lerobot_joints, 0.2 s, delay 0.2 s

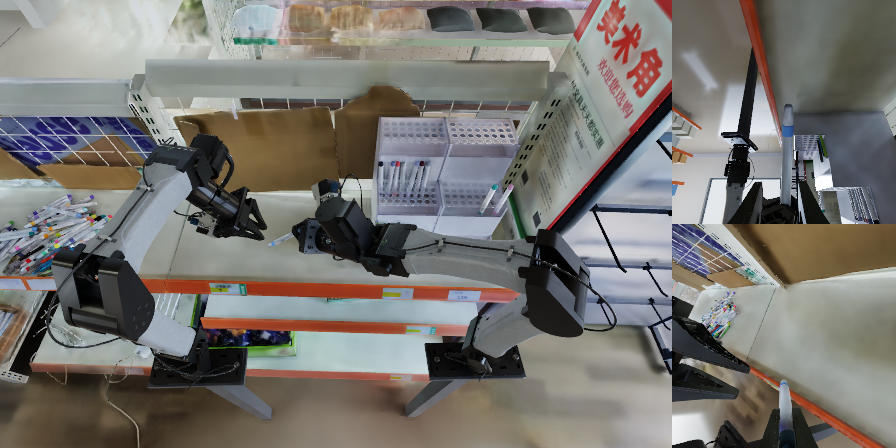R joints 63 84 58 -5 9 51, 229 75 214, 53 68 -51, 32 -71 -62, 9. L joints -13 85 77 -78 35 -98, 234 158 206, -7 -57 -82, 99 -12 0, 25. Camera -195 -2 888, 54 0 -84, -2 -100 -1
{"right_j1.pos": 62.8, "right_j2.pos": 84.1, "right_j3.pos": 58.5, "right_j4.pos": -5.2, "right_j5.pos": 9.3, "right_j6.pos": 51.5, "right_grip.pos": 10, "left_j1.pos": -13.1, "left_j2.pos": 84.9, "left_j3.pos": 77.4, "left_j4.pos": -78.4, "left_j5.pos": 34.5, "left_j6.pos": -97.7, "left_grip.pos": 27}

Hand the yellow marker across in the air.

{"right_j1.pos": 53.7, "right_j2.pos": 68.6, "right_j3.pos": 68.6, "right_j4.pos": -40.2, "right_j5.pos": 8.3, "right_j6.pos": 46.5, "right_grip.pos": 0, "left_j1.pos": 8.5, "left_j2.pos": 85.4, "left_j3.pos": 77.7, "left_j4.pos": -82.6, "left_j5.pos": 27.1, "left_j6.pos": -87.2, "left_grip.pos": 28}
